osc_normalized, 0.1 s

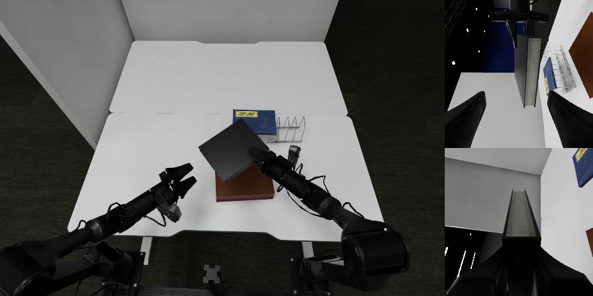R 314 -113 276, 67 74 -3, 9 -13 -99, 27. L 227 80 283, 62 -78 2, 2 -1 -100, 79. Camera -119 -43 964, 55 4 -84, 4 -100 -2

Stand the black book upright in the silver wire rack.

[0.033, -0.052, 0.005, -0.050, -0.040, -0.014, 1.00, 0.027, -0.017, -0.011, 0.025, -0.005, -0.027, -0.61]
